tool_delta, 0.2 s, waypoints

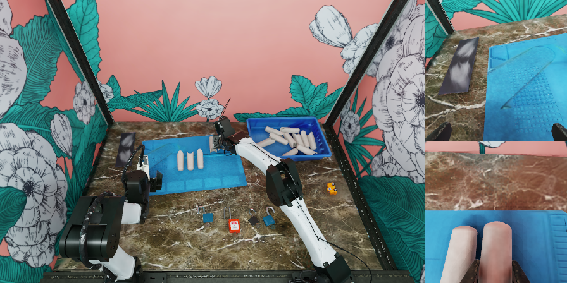R 46 858 711, -15 74 65, 99 10 12, 28. L -268 811 502, -17 43 89, 98 19 10, 96. Camera 891, 1 77 64, 100 -1 0

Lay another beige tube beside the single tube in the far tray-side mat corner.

R496499505501501498484 L500500500
